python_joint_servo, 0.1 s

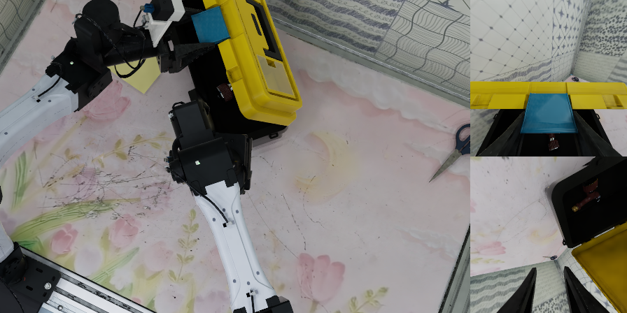R joints 43 120 126 -85 28 -67, 370 -61 215, 43 -23 -87, 87 35 33, 40. L joints -11 108 86 12 36 7, 535 105 297, 66 -74 -14, -74 -67 2, 64. Camera 132 -153 1199, 23 11 -97, 42 -91 0
right.servo_j([0.757, 2.102, 2.198, -1.487, 0.487, -1.173])
right.gripper.move(0.040)
left.servo_j([-0.188, 1.883, 1.497, 0.217, 0.632, 0.114])
left.gripper.move(0.064)

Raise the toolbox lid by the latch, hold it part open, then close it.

right.servo_j([0.765, 2.108, 2.174, -1.505, 0.510, -1.186])
left.servo_j([-0.146, 1.885, 1.263, 0.476, 0.692, 0.107])
left.gripper.move(0.024)
